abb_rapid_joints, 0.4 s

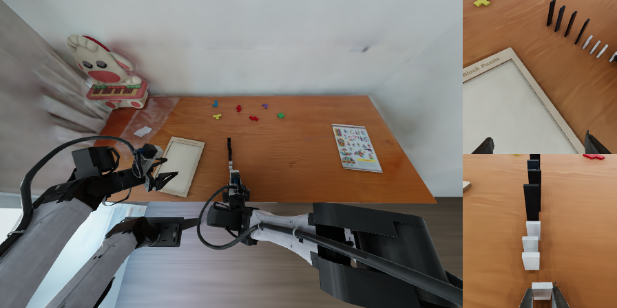R joints 81 115 46 6 62 59, 202 8 24, 90 7 -42, 9 -100 1, 14. L joints 16 54 27 -37 47 50, 222 248 114, 50 -60 -62, -73 -68 7, 70. Camera 68 15 564, 42 1 -91, 1 -100 -1
T_ROB_R: MoveAbsJ [80.8,114.6,45.7,5.8,62.3,58.9], vmax, fine, tool0;
T_ROB_R: g_MoveTo 13.8;
T_ROB_L: MoveAbsJ [16.4,53.9,27.1,-36.7,46.6,49.8], vmax, fine, tool0;
T_ROB_L: g_MoveTo 70.4;

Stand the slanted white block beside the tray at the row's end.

T_ROB_R: MoveAbsJ [81.6,116.0,47.5,8.1,66.3,57.4], vmax, fine, tool0;
T_ROB_R: g_MoveTo 0.0;
T_ROB_L: MoveAbsJ [18.0,56.0,31.0,-38.8,49.7,56.3], vmax, fine, tool0;
